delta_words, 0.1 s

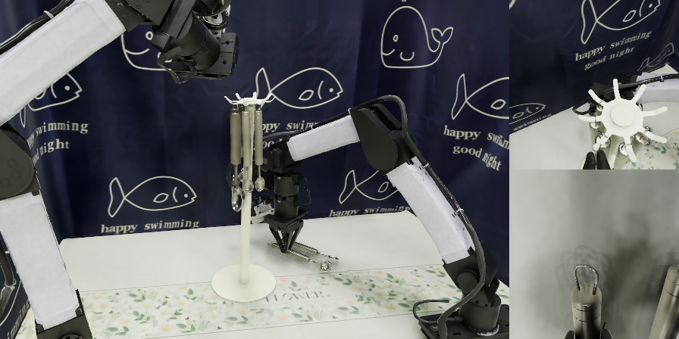R 82 523 899, 2 100 -5, 63 2 78, 15. L -57 77 727, 26 41 87, 96 1 -29, 0. Camera 550, 0 33 94, 100 -1 0

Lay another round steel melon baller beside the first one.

R left 1 down 14 near 4 ccw 1 tipright 2 close 15
